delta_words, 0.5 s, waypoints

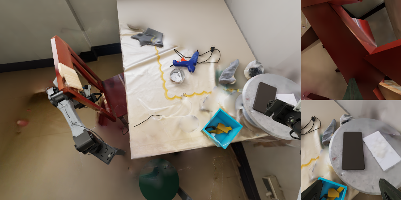R 506 513 178, 35 68 65, 89 -1 -46, 91. L -398 1038 479, 66 39 64, 60 -79 -13, 0. Camera 801, 0 92 38, 100 0 0

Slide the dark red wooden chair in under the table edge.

R right 0 tipaway 0 open 1 L right 54 up 8 away 14 tipaway 2 cw 8 tipright 4
